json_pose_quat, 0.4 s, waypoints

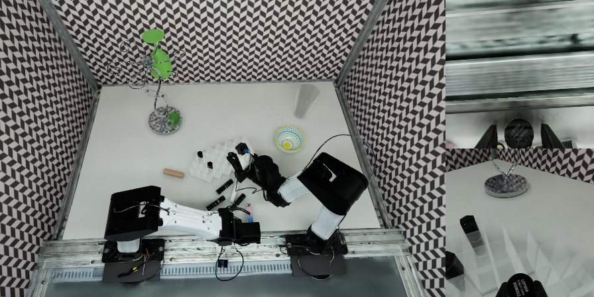R 302 -33 82, 71 64 -29, 67 -74 0, 19. L 70 4 15, 37 -1 -93, 6 100 1, 37. Camera -155 16 933, 50 -2 -86, -3 -100 0
{"right": {"position": [0.302, -0.033, 0.082], "rotation": [0.212, -0.751, -0.289, -0.555], "gripper": 0.019}, "left": {"position": [0.070, 0.004, 0.015], "rotation": [0.188, 0.028, 0.982, 0.001], "gripper": 0.037}}

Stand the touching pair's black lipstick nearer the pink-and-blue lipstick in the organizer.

{"right": {"rotation": [0.211, -0.752, -0.288, -0.555], "gripper": 0.032}, "left": {"gripper": 0.010}}
